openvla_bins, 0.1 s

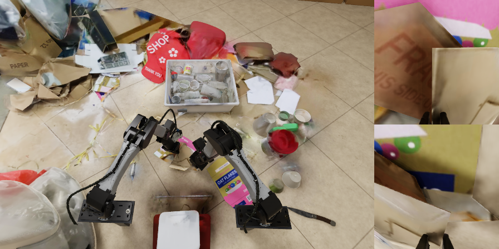R 31 234 1233, -41 41 82, 67 74 -3, 16. L -61 168 1271, 42 57 71, 79 14 -59, 11. Camera 1217, 0 -53 -85

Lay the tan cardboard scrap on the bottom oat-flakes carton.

127 120 133 128 128 128 44 128 120 133 129 128 128 29
